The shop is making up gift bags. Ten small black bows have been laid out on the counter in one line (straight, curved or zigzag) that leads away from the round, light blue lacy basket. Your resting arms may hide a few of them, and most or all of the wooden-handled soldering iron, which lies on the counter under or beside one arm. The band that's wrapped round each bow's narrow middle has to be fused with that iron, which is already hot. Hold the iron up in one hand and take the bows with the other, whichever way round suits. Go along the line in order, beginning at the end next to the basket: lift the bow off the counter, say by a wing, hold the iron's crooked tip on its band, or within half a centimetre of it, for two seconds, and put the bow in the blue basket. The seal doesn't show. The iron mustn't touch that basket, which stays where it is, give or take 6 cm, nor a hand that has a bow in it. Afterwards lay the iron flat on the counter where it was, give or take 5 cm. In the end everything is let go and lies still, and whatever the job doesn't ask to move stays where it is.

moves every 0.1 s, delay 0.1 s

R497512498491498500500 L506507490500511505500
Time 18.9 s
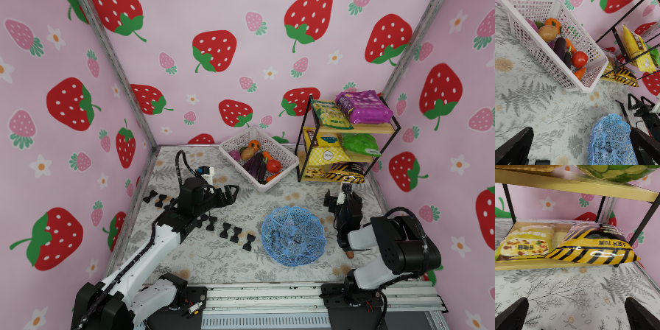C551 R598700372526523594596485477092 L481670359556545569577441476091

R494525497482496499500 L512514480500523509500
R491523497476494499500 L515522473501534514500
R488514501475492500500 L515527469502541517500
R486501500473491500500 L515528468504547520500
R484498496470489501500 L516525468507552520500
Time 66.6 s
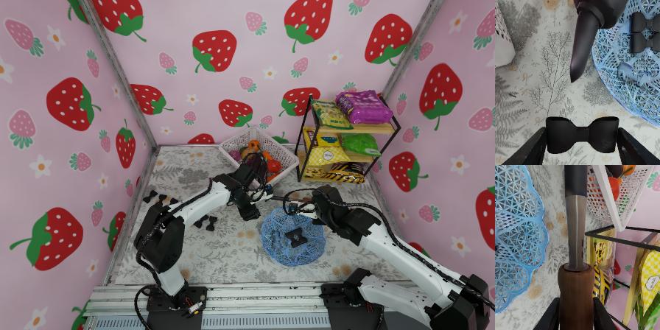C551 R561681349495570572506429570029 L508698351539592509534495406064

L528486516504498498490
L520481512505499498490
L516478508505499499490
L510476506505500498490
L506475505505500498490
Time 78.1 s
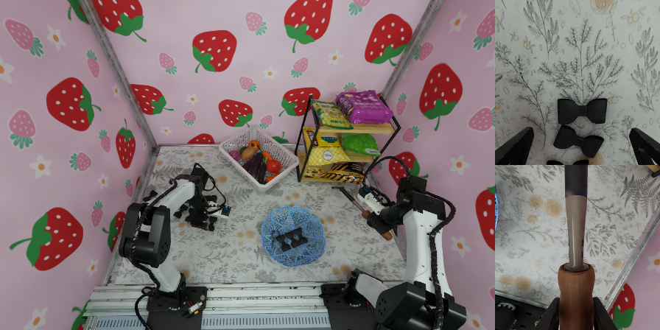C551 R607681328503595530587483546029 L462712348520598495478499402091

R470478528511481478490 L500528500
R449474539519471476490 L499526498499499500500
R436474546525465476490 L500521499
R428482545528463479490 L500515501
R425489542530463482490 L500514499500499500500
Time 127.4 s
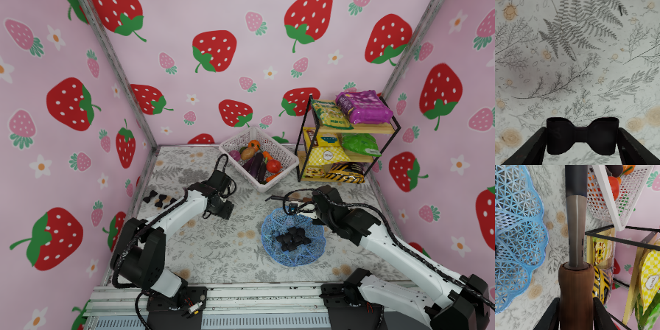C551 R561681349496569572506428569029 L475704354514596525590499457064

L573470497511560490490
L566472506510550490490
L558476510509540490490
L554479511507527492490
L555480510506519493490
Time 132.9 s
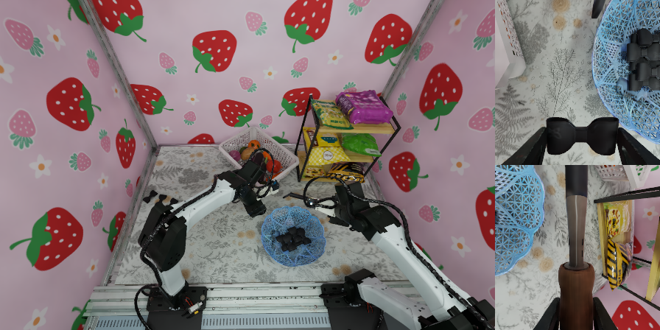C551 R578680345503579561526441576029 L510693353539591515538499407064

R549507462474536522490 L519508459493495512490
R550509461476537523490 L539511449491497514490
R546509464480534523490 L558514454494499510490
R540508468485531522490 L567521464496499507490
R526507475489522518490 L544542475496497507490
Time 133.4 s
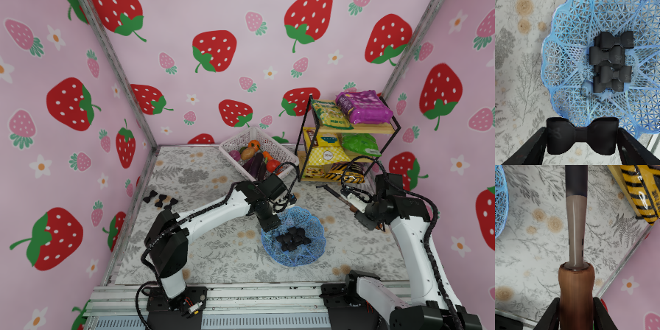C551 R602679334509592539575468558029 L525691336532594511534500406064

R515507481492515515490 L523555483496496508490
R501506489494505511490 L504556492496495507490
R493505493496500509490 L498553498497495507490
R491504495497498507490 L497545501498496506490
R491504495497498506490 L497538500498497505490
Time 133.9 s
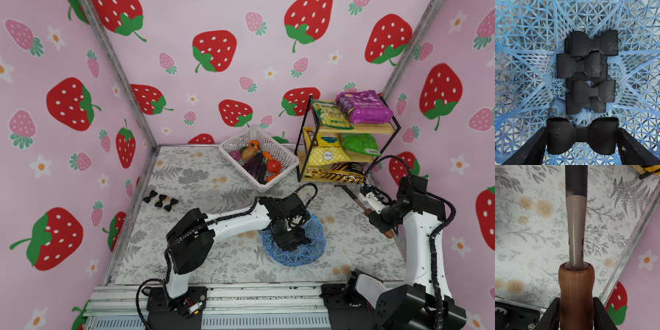C551 R610680330506594533587479544029 L534706328526596508534498406064

R492504495497498506490 L497529500498497504519
R492504495496498505490 L497524499498497504519
R493503495497498505490 L497521499498498504513
R495503497498498503490 L496520498497498505500
R497501498 L495520498497498505500
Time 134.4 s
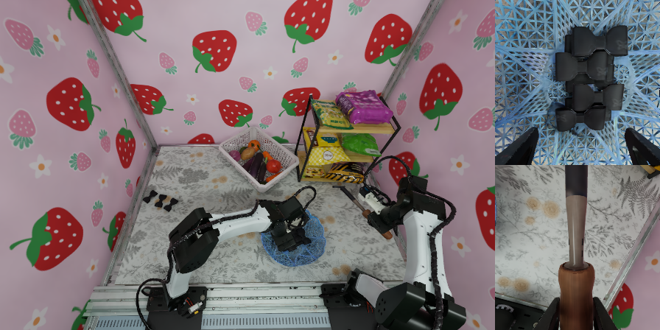C551 R608681329502595531588483545029 L534710329527596509535499406082

L495520498497498505500
L495520498497498505500
L495517498497498505500
L496511498498499503500
L497503499
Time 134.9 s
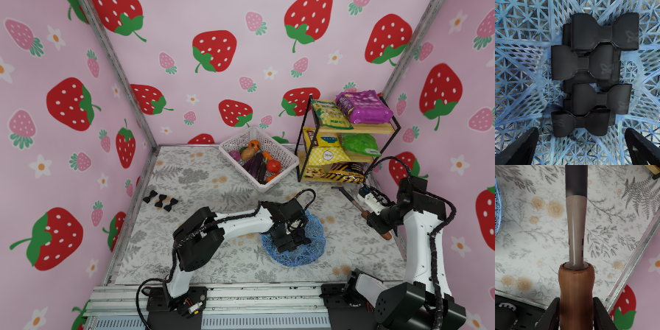C551 R607681328501595530588485546029 L533714328523597507536498407082

L498500499
hold
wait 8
L490492496498500504500
L481486492496501508500
L479464495497498507500
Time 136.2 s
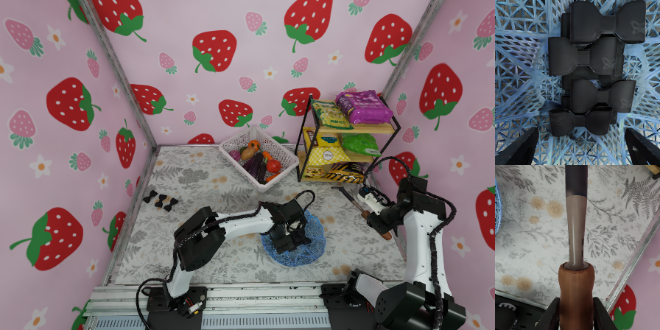C551 R607681328501595530588485546029 L531716327520598505536497407082

L484441502499496503500
L487423516503484496500
L485417527505474492500
L468440534504461494507
L456464536502453497507
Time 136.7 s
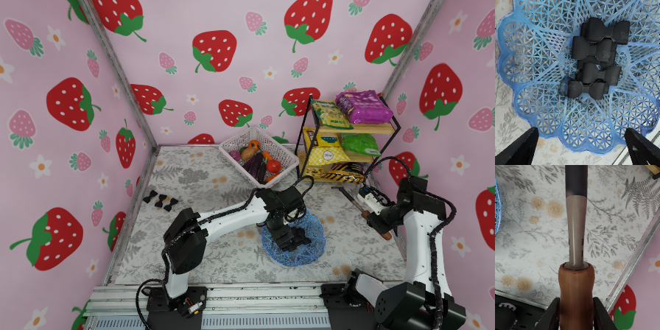C551 R607681328501595530588485546029 L527695331520598508549497413083

L440488534500450500507
L430501533499450500500
L421507531499451500500
L419506531501453499500
L421505531503455498500
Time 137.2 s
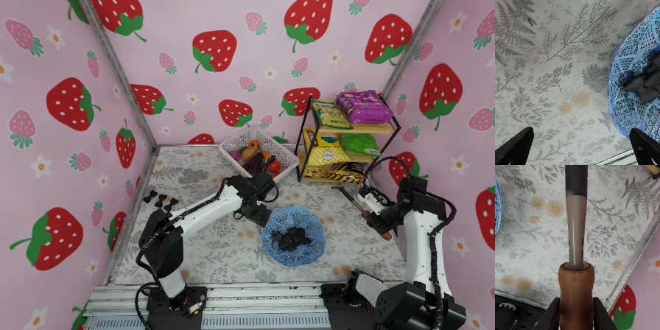C551 R607681328501595530588485546029 L500692344510598517590498457091

L422507531504457498500
L422508531504457499500
L422509532504457499500
L421509532504457499500
L420509531504457500500
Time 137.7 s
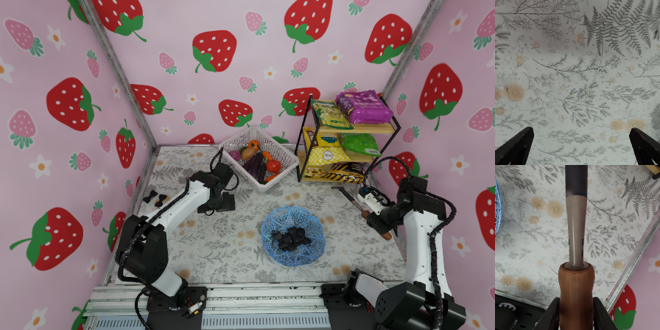C551 R607681328501595530588485546029 L465697354499598519599498515091

L420510531504458500500
L420513531503459500500
L421521531501461500500
L421524532501463501500
L430521531502470501500
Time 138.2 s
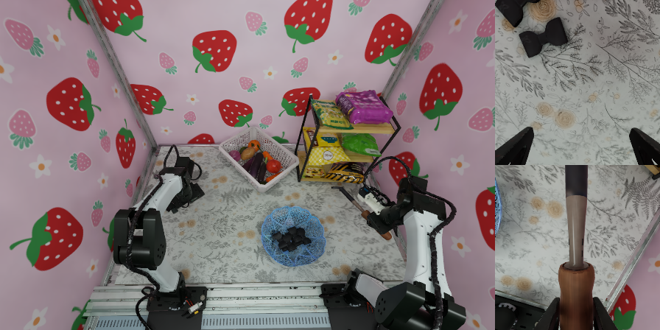C551 R607681328501595531588485546029 L431704363489598515575498566091

L438520528502475502500
L455515522502483502500
L468512517501488502500
L482505512502493502500
L490501509502496501500
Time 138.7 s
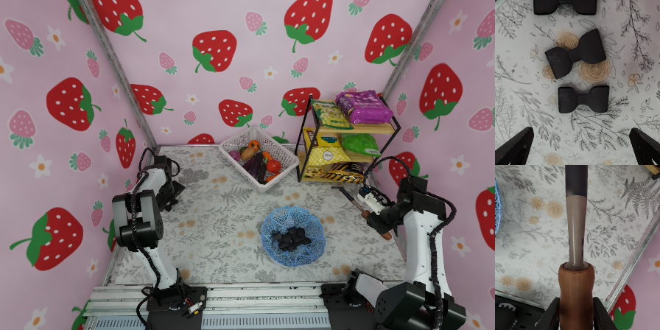C551 R607681328501595531588485546029 L411712369485598511554499584091

L493499507501498501500
L494499506
L494499506
L495500504
L495501502
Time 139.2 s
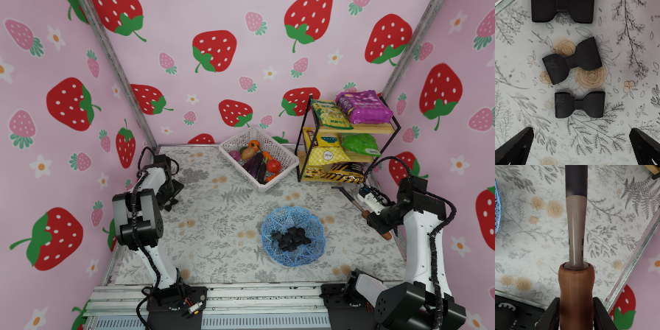C551 R607681328501595530588485546029 L410712371485598512553498585091

L496501500
L498500500
hold
hold
hold
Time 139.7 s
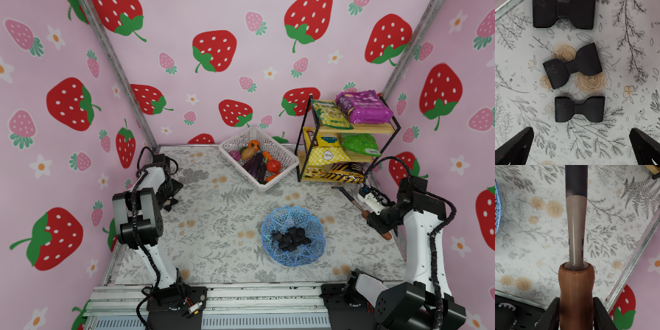C551 R607681328501595530588485546029 L409712372484598512552498585091

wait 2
R501497508501499495490 L500506504502500501500
R502493516502497489490 L499511508504500501500
R489483535507487482490 L499520504502500501500
R476476550512479478490 L500528499
R455472558519470475490 L501527496
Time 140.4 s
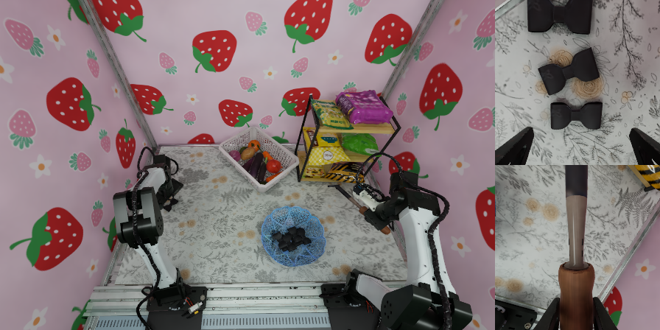C551 R605679334508594533580474555029 L409715373483598513552497585091

R442473561524466474490 L501522498500500500500
R429483546527464477490 L500515500500500500500
R423493534528464480490 L500513499
R431510513524469485490 L501511497
R440515501521473488490 L501508496
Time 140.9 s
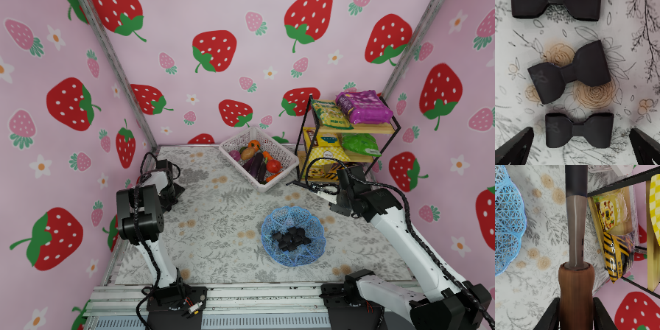C551 R575675350504581559531443576029 L409721372483598512552499586091

R460511499517482493490 L501506497
R473506500514488496490 L501505497
R487497505512495499490 L501506497
R496494507510499500490 L501505496
R499492507509501500490 L501505497
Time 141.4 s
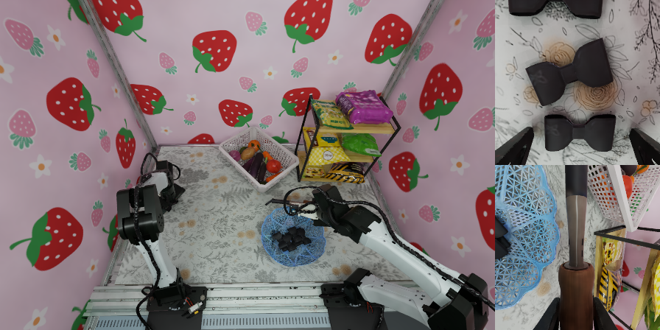C551 R561683347495574567506434575029 L409722372483598512552498586091

R499493506507501500490 L501503498
R500495504506501500490 L502503498499500499462
R500496504506501500490 L502503498499500499462
R500496503505501501490 L502503497499500498480
R500497502503501501490 L503503498499500498490
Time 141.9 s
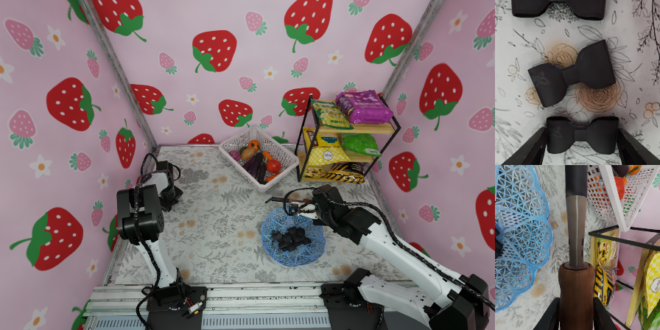C551 R561682348495571570506430572029 L408722372482598512552499586064

R499498502 L503503498499500498490
L503503498499501498490
L504496489495500498490
L506489481492499497490
L509470491496505499490
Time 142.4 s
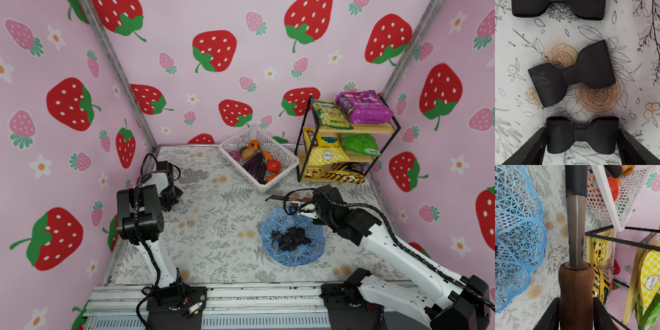C551 R561681349495569572507428569029 L408722372482598512551499586064

L512451500499511500490
L524443504504524503490
L537438510511536504490
L555448501511546505490
L566463492509552505490
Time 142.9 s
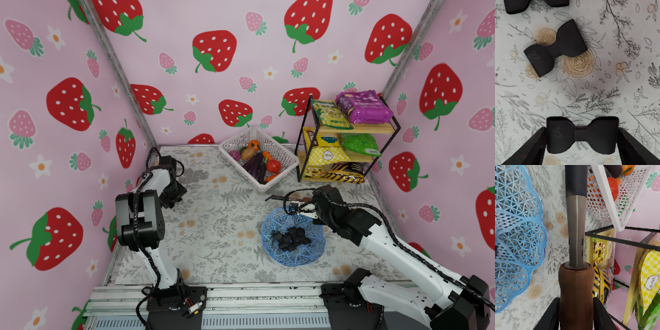C551 R561681349495569572507428569029 L417711370486598515569499573064

L572475488508555505490
L573477491509556503490
L573473495512556502490
L573471497514557500490
L575471496515557499490
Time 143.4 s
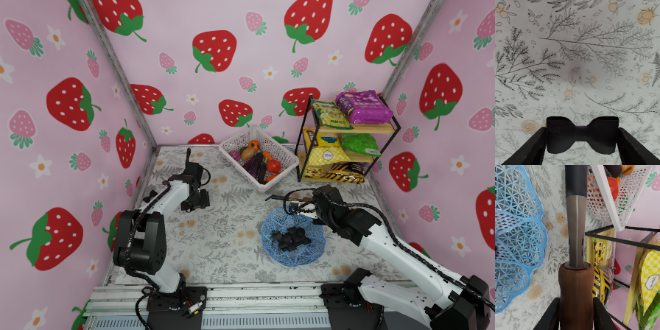C551 R561681349495569572507428569029 L448707362499597523599499512064

L576472494514557497490
L577472493514558496490
L577472491514558494490
L577471491513558492490
L578469492513557491490
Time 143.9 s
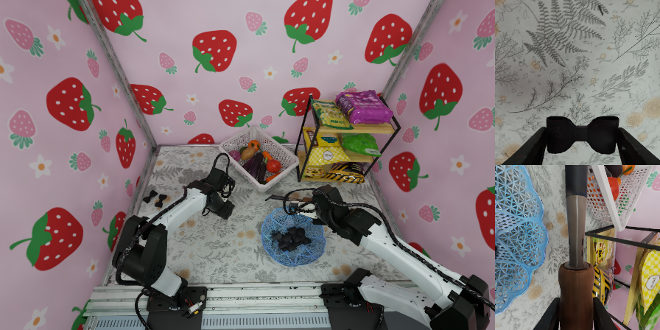C551 R561681349495569572507429570029 L477704354520596522582496443064

L572469501512548491490
L564473506511539492490
L557477510508526493490
L554479511507517494490
L549480512506510495490
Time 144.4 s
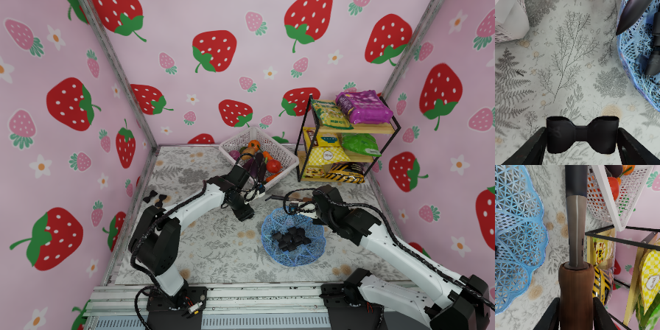C551 R561681349495569572507429570029 L501701353536593513544495410064

L542481513505506496490
L534480513505503496490
L529480513504502496490
L523477511504501497490
L519475510504501497490
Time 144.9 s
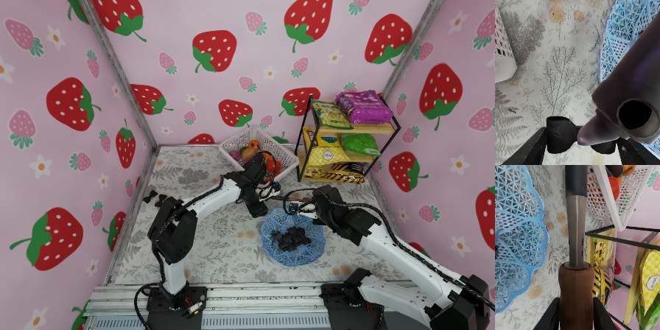C551 R561681349495570572507429570029 L514700355537592510537495407064

L514472509505501496490
L510471507506500496490
L508474506505500496490
L508476506505500496490
L508476507506501496490
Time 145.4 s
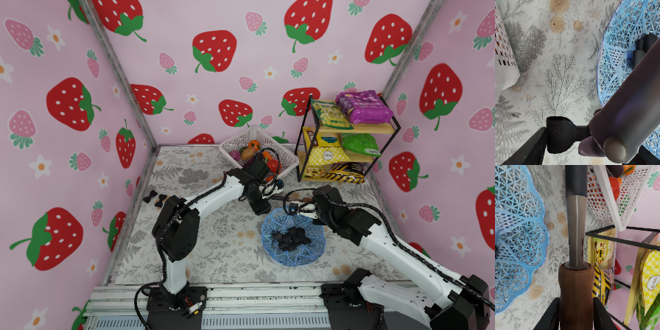C551 R561681349495570571507429570029 L516698356537592510537495407064

L508477507506501496490
L508478507506501496490
L509477507506501496490
L508480506506501496490
L505486504504500497490
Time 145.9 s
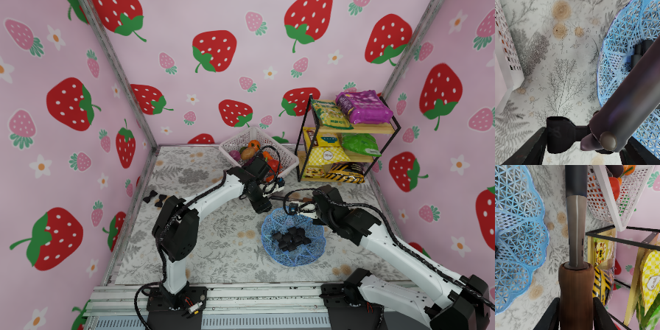C551 R561681349495570571507429570029 L518695357539591511537496407064

L502491502503500498490
L501491502503500498490
L501492502503500498490
L501493502
L501497502
